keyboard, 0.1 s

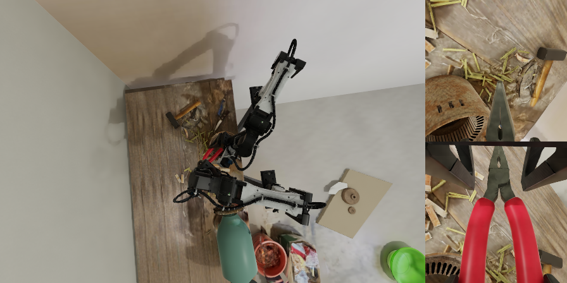R 13 721 62, -74 61 -28, -64 -53 55, 60. L -42 721 -5, -35 86 37, -65 -50 56, 43. Camera 960, 0 99 14, 100 0 0

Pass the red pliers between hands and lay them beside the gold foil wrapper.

R> x42
